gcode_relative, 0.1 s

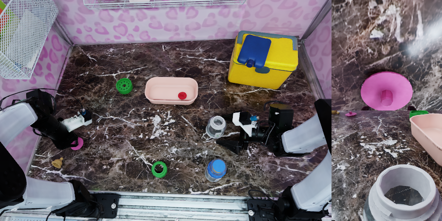R 254 -145 51, 22 95 -24, 97 -24 -5, 92. L 211 403 39, -2 0 -100, -70 -71 1, 33. Camera -4 -8 699, 46 9 -88, 4 -100 -8

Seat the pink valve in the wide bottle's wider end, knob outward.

T1 G91 G1 X0.5 Y2.4 Z-0.8 A0.1 B0.2 C-0.1 S92.8
T2 G91 G1 X-0.5 Y-0.1 Z-2.5 A0.0 B0.0 C0.0 S32.3
